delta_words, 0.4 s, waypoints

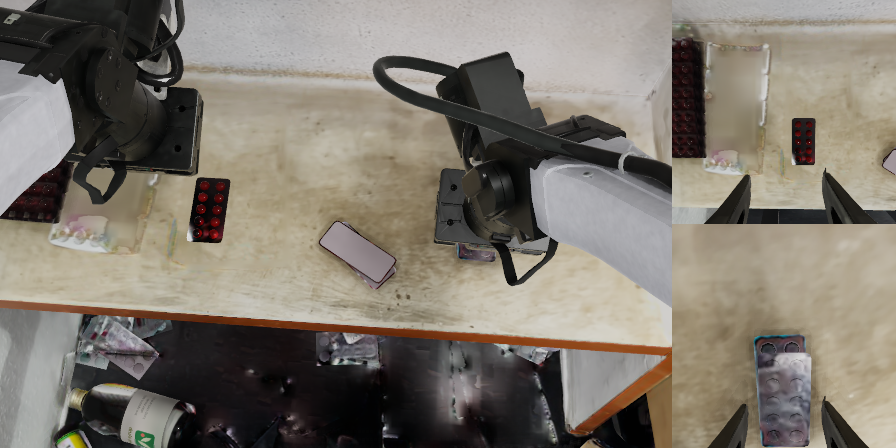R 138 676 320, 4 95 30, 99 0 -11, 50. L -160 579 351, 2 93 36, 100 1 -8, 50. Camera 700, 0 90 43, 100 1 0

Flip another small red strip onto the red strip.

R up 10 away 1 tipaway 0 L right 0 tipaway 0
